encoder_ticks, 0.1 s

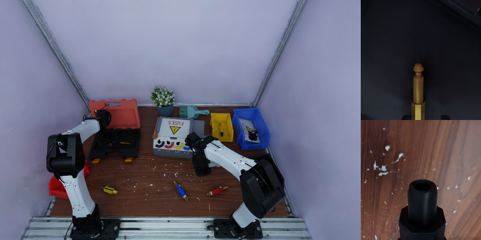R joints 34 92 64 -62 0 109, 223 -155 76, 0 0 -100, -97 -25 0, 26. L joints 4 118 84 -45 -6 -29, 425 351 32, 20 12 -97, 55 -83 1, 25. Camera -117 -69 877, 64 1 -77, 0 -100 -1
2431,3092,2775,1341,2050,3287,26,2090,3388,3007,1534,1977,1719,25

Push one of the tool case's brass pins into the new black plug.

2431,3092,2775,1341,2050,3287,15,2094,3393,2984,1552,1985,1734,25
